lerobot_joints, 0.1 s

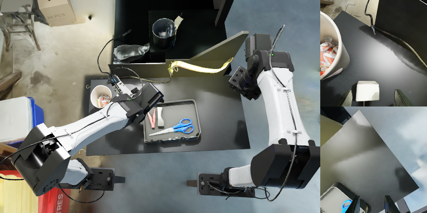R joints 0 92 83 -73 5 33, 313 -279 165, 13 -9 -99, -56 -83 1, 33. L joints -43 90 55 -41 -36 -78, 289 122 90, 55 30 -78, 60 -79 11, 55. Camera 0 -5 876, 32 0 -95, 5 -100 1
{"right_j1.pos": -0.4, "right_j2.pos": 92.0, "right_j3.pos": 83.0, "right_j4.pos": -73.3, "right_j5.pos": 5.4, "right_j6.pos": 33.2, "right_grip.pos": 36, "left_j1.pos": -43.4, "left_j2.pos": 89.7, "left_j3.pos": 54.9, "left_j4.pos": -41.3, "left_j5.pos": -36.3, "left_j6.pos": -78.1, "left_grip.pos": 60}

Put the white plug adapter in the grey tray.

{"right_j1.pos": -0.4, "right_j2.pos": 92.0, "right_j3.pos": 83.0, "right_j4.pos": -73.3, "right_j5.pos": 5.3, "right_j6.pos": 33.2, "right_grip.pos": 36, "left_j1.pos": -43.6, "left_j2.pos": 90.3, "left_j3.pos": 54.6, "left_j4.pos": -41.1, "left_j5.pos": -36.3, "left_j6.pos": -78.6, "left_grip.pos": 60}
